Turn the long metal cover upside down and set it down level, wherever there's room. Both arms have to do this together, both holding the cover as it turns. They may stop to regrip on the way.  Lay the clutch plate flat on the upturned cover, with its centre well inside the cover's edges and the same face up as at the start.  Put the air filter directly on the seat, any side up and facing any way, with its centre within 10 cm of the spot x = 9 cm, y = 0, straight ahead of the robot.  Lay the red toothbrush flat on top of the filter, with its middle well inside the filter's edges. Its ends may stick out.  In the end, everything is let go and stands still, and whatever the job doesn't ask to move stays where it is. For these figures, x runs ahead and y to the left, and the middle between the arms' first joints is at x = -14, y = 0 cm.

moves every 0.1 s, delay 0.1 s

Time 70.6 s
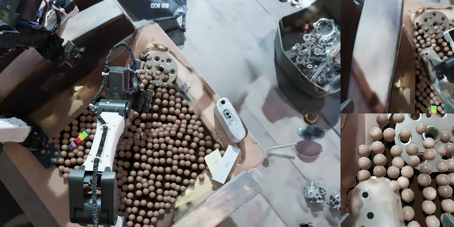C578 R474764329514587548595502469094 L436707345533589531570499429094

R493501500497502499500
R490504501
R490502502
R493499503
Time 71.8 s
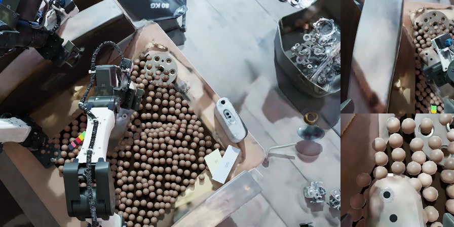C578 R467769330515588545595500468094 L436707345533589531570499429094

R500492505
R500492505
R501492505
R501492504
R501493504
R501493504
R501493504
R501493504
R501493504
R501494503
R501497500
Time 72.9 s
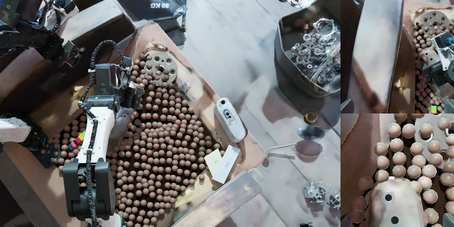C578 R467768331516587546595500467094 L436707345533589531570499429094

R501500498
R500501497
R500501497
R500501497
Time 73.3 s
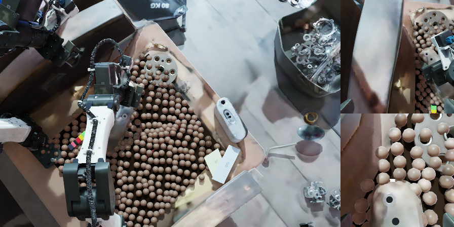C578 R468767332516587547595500467094 L436707345533589531570499429094

R500501497
R500501497
R500501497
R500501498
hold
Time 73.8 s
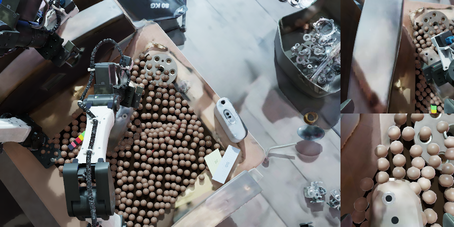C578 R468767331516587546595500467094 L436707345533589531570499429094

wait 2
R497513498500499501500
R495525497501498501500
R495535497
R496541497
R496530502503498501500
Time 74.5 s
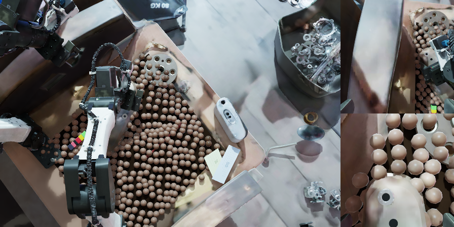C578 R467774329516589544595499468094 L436707345533589531570499429094

R497518505505498501500
R497507506505499501460
R497507503503499501460
R497506501502499501467
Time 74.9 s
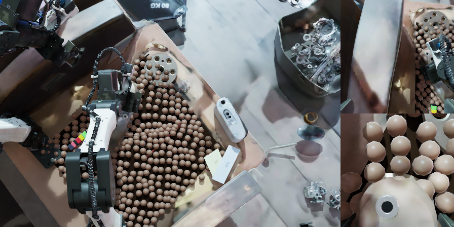C578 R467779330516588545595500468084 L436707345533589531570499429094

R497507501502498501467
R497507501502498501467
R497492501
R497477502
R497468502
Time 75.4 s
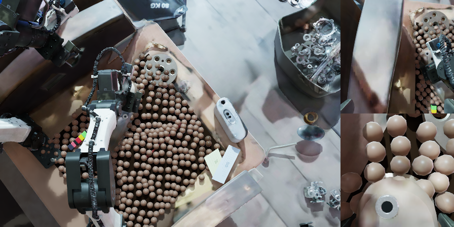C578 R467779330516588545595500468084 L436707345533589531570499429094

R498453503502500501490
R500440505504500501490
R500435505505501500490
R510435502506506500490
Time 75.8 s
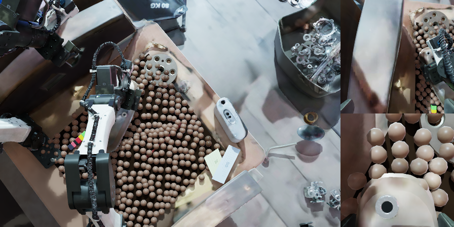C578 R467771331516589542595499468084 L436707345533589531570499429094

R521439497505512500490
R524450494504513500490
R533457491504518500490
R543460490504522500490
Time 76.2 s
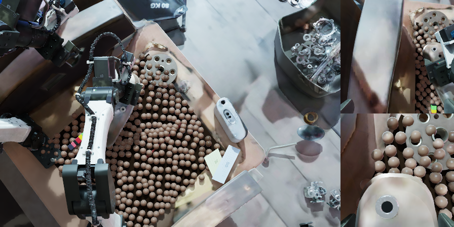C578 R470761331519589541592499461084 L436707345533589531570499429094

R536464492505519500490
R539462493506520499490 L512501490496499494500
R539463492506522499490 L523503480491498488500
R533466493506518499490 L523502480491498487500
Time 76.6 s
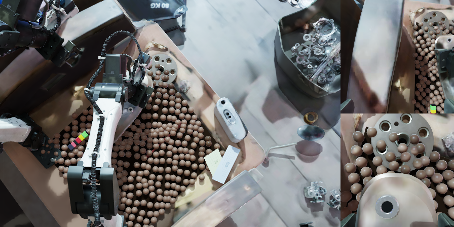C578 R481757329527590536583498444084 L436708344533590529571497430094

R538466493506521499490 L528499475490497483500
R541469491504523499490 L532496472489495480500
R534473492504519499490 L528495475491496482500
R538476492503521498490 L531494475489496480500
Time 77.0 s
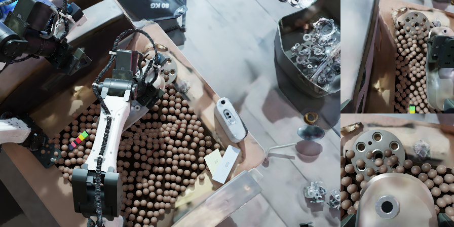C578 R491750328534588533570500429084 L444711337543588520571481432094

R540484488500522499490 L534495475488495478500
R533487490499518500490 L528495479490496482500
R538485489500521499490 L529495479489497480500
R540483486500523499490 L531495481489495478500
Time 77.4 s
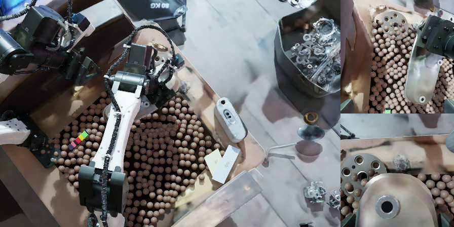C578 R502745326540588525554500416084 L453712329555582512570462439094

R533485488500519499490 L525496483491497481500
R537484486500521499490 L526496483490497479500
R539483484499522499490 L527495486489496476500
R532486487499519499490 L522496488491497480500
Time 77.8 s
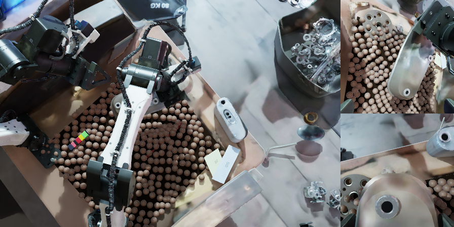C578 R513742325545588518536500407084 L458716324566575507566445449094

R536485485499521499490 L524495488490498478500
R537484482498523499490 L526494489490498476500
R531486483498519499490 L521494489492499479500
R530499481498518499490 L522494489491499477500
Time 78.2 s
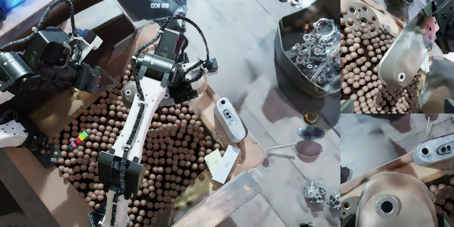C578 R522738325548587511520502402084 L462721321575566502561432458094

R527511477497517500490 L524493490491498474500
R520510483497513500490 L522501490488498472500
R515504489499509499490 L522501492487497471500
R508495492500505499490 L519499498487497469500
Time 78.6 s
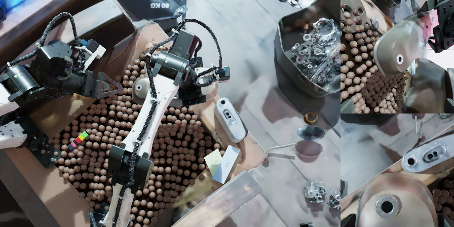C578 R529743321548588501504499400084 L467730317586551498549417474094

R505490493501503498490 L517497501488497468500
R505490493500502498490 L514498503489497467500
R505491493 L511496506491497467500
R504491493 L509487506495498472500
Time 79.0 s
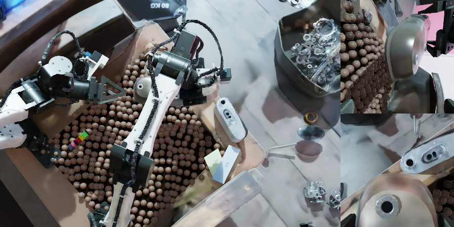C578 R530743321548588501503500400084 L469741316595532497532405494094

R504491493 L507481505497499475500
R504491493 L506476504500499476500
R505491493 L503485503499499480500
R504491494 L501489501499499483500
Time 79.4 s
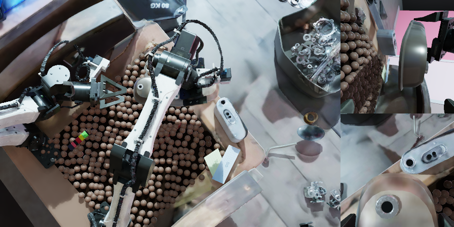C578 R530743321548588501503499400084 L470745318598518498518402504094

R504491494 L500484501501500484500
R504491495 L500482501503500485500
R504492495 L501478501505500487500
R504492495 L502475501506501489500
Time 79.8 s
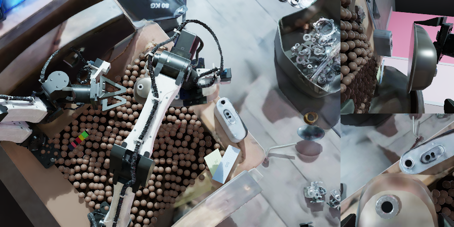C578 R530742321549587501503499400084 L470746318599510499510401509094

R504493495 L503474501507501491500
R504493495 L503477501507501493500
R504494495 L503480501506501494500
R504494495 L503481501506501494500
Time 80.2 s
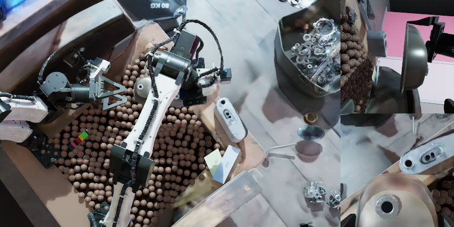C578 R530742321549587501503499400084 L470743318600507500507400507094

R504494495 L503483501505501495500
R504494495 L503483501505501495500
R504494495 L503483502505501495500
R504494495 L503483502505501495500
R503494496 L503484501505501495500
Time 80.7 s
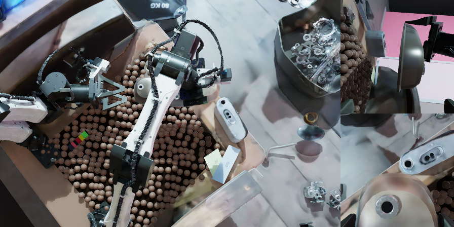C578 R530742321549587501503499400084 L470743318600506500506400506094

R502494496 L503484501505501495500
R502494497 L503484501505501495500
R502494497 L503484501505501495500
R502494497 L503484501505501495500
R502494497 L503484501505501495500
R502494497 L502487501504501496500
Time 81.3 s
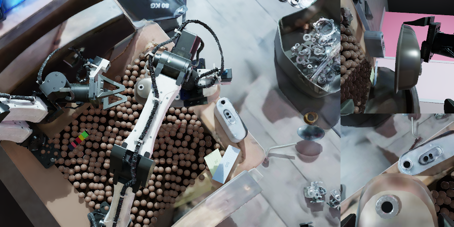C578 R530742320549587500503499400084 L471741319600504500504400504094

R502494497 L501492500503501497500
R502494498 L500496499
R501494498 L500497499
R500494499
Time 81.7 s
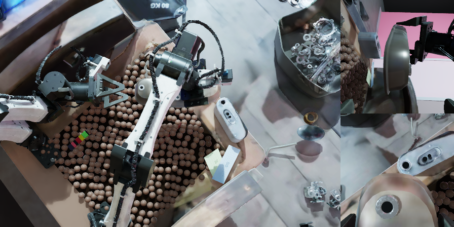C578 R531742320549587500502498400084 L471739319600502499502400502094

R500495499
R500495499
R500495499
R500495499
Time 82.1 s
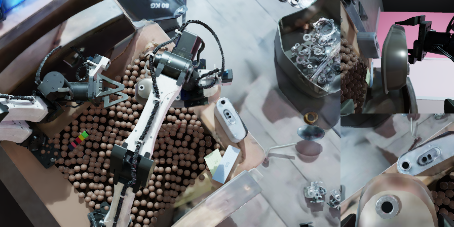C578 R531742320549587500502498400084 L471739319600501499501400502094

R500495499
R500495499
R500495499
R500495499 L500502501
R500495499 L500502501
R500495499
R500495499
R500495499 L515501501
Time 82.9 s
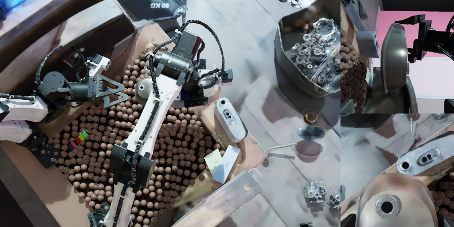C578 R531742320549587500502498400084 L471739318600501498501400502094

R500495499 L530501501
R500495499 L540500502
R500495499 L542498503501497500500
R500495499 L540498507501495499500
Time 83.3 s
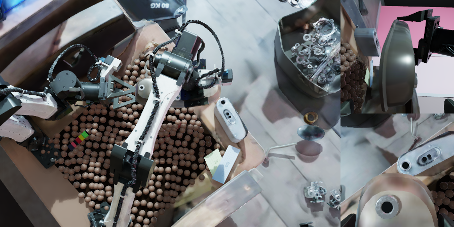C578 R531742320549587500502498400084 L482740317600502494502400502094

R500495499 L527499508501494500460
R500495499 L513502508500494500460
R500495499 L503501506500495500460
R500495499 L501502505500496501460
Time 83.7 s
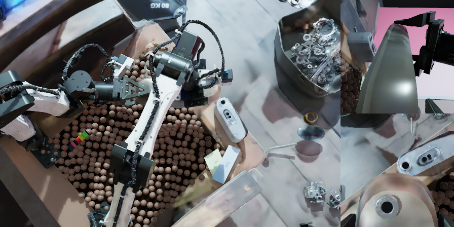C578 R531742320549587500502498400084 L489739318600502496502400502045

R500495499 L501502504500497501470
R500495499 L501501503500497500481
R500495499 L501501503500497500481
R500495499 L501501503500497500481
R499494500509500500490 L500500503508497500490
R498493501517500500490 L498499503516496500490
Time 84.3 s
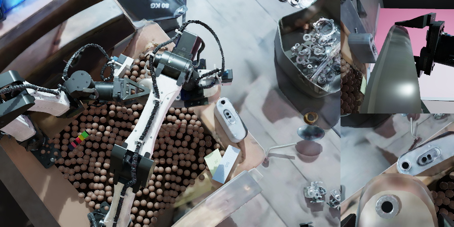C578 R531742319549587500502499400084 L489739318600502496502400501034

R497493503524500500490 L497497503523496500490
R495492511528498500490 L495497505527495500490
R493494517530496501490 L494497509529493501490
R493496520531495501490 L493498509529492501490
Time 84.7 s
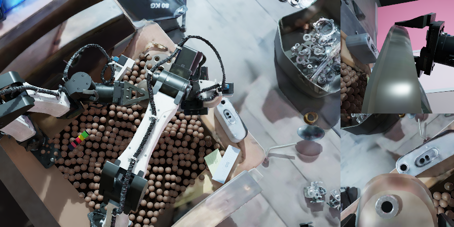C578 R531739316552584518499522402084 L489738315600501493499402479034

R492497521531494502490 L492498509529492501490
R492498522531494502490 L492498510530492501490
R492497522531494502490 L492496511530492501490
R492494523532493501490 L492495511531492500490
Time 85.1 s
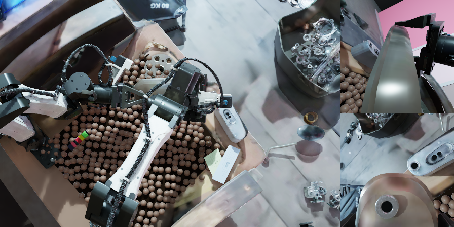C578 R530739315552577538498545411084 L488739314600503493499411455034

R492492524533493501490 L491493511532491499490
R492491525534493500490 L491492511533492498490
R493489525534493500490 L491490511533492498490
R493487524535493500490 L492488510534492498490
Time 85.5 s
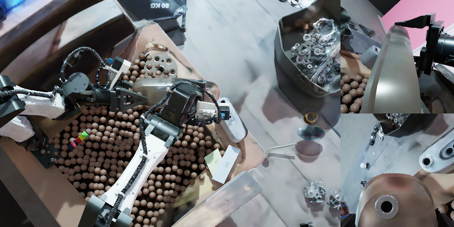C578 R529740316551565557498567426084 L486740315600505495500425433034

R494484523536493499490 L492485509534493497490
R494482521536494499490 L492484508535493497490
R494480520536494498490 L492483507535494496490
R495478519537495498490 L492481507535495495490
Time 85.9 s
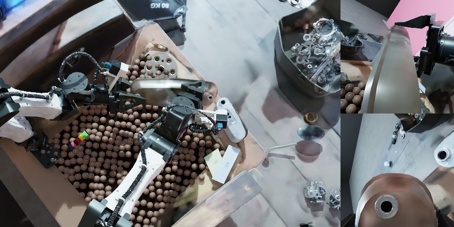C578 R527741317549548573498584446084 L485740315600508498503446416034

R495477517537495497490 L492480505536496495490
R495475515537496497490 L492479504536496495490
R495477515537496498490 L491479503536497495490
R495481514537496499490 L491482502536497496490
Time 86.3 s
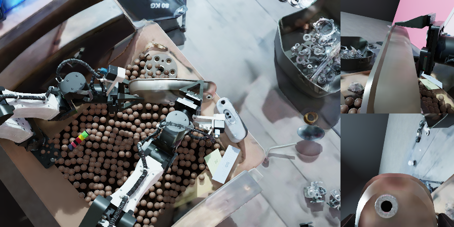C578 R526737319549525584500596471084 L484738316600506501503471404034

R496485511537496500490 L491484500535498497490
R496484507537497499490 L491484498535499497490
R497482504529498498514 L493483496528500496490
R499481501521499497511 L494483495520501495490
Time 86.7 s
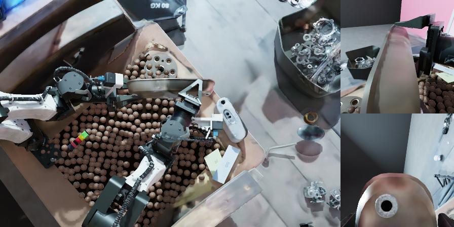C578 R525737322546506588498600495084 L483738318600508506506495400034

R500482499514500497509 L494484493513502495490
R497489500510499496500 L495484494508502495490
R497493500508499496500 L495487494506502495490
R496495500507498496500 L496488494504502496490
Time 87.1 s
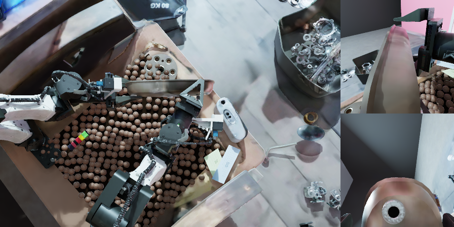C578 R526734322548497588497600504094 L483737318600506506506506400034

R489498488499498495500 L496489494504502496490
R482501474493498495500 L496489494503502496490
R479501470490498495500 L496488494503502496490
R481495474484497494500 L496486495504501495490
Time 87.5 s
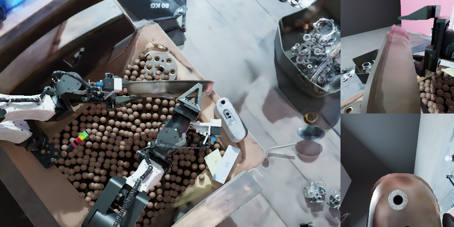C578 R523733315549500587498600501094 L483738318600507506505506400034

R484496481478497495500 L496486495504501495490
R486498487472497496500 L496485495504501495490
R490501494468497497500 L497483496504501494490
R492502500465497498500 L497481496505501493490
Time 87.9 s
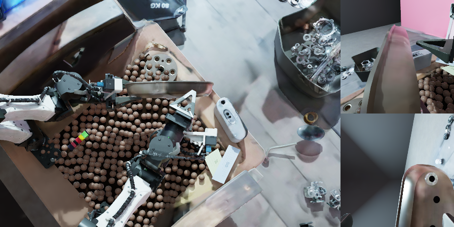C578 R520724309550509586502599488094 L482739318599509506505505400034

R491505500463497499500 L497480496505501493490
R488510501463497500500 L497480496505501493490
R485512502463496500500 L497480496505501493490
R484516506463497500500 L497480496505501493490
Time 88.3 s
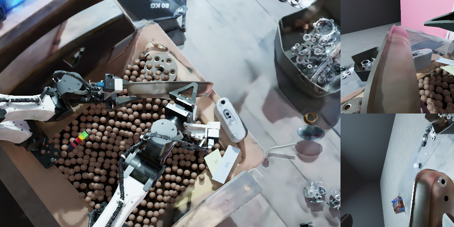C578 R520714309552534578503591459094 L482739318599509506505505400034

R485520510463497500500 L497480496505501493490
R486528513464497501494 L498482496505501493490
R488533512466498501494 L499485497504501494490
R490531509470498501500 L500490498503501496490
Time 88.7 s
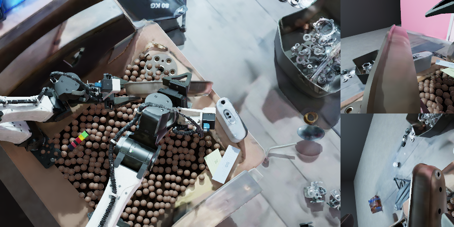C578 R517711312553551568503579439090 L482737317600506506505507400034

R492528507478497500500 L500491499502501497490
R493524507481497500500 L500492498502501497490
R493522510482497500500 L500492498502501497490
R492518516482496500500 L500492498502501497490
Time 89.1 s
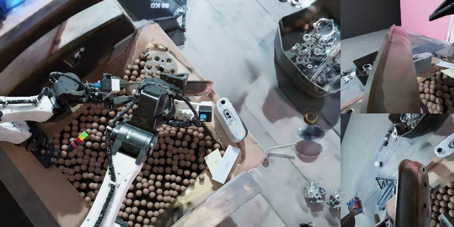C578 R515713312553564556501565424088 L482736317600505506505507400034

R491518516481496500500 L500492498502501497490
R492520513483496500500 L500492498502501497490
R493522510486496500500 L500492498502501497490
R495524508489496501500 L500492499502501497490
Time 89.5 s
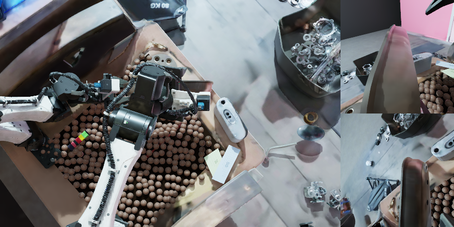C578 R514711314554569549502557418088 L482736317600505506505507400034

R496523509492496501500 L500492499502501497490
R496520512494496501500 L500493498502501497490
R496519514495496500500 L500493498502501497490
R496519514495496500500 L500493499502501497490
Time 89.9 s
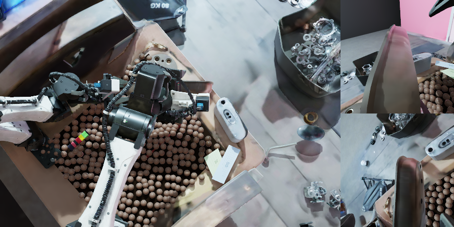C578 R514712312554570547501555417088 L482736317600505505505507400034

R496519514495495500500 L500493499502501497490
R496519514495495501500 L500494499501501497490
R496519514495495501500 L500494499501500497490
R496519514495495501500 L500494499
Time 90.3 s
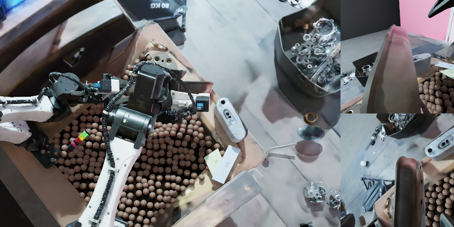C578 R514712312554570547501555417088 L482736317600505505504508400034

R496519514495495501500 L500495499
R496519515495495501500 L500495500
R496517514496496501500 L500495501
R496510510498497501500 L499495501
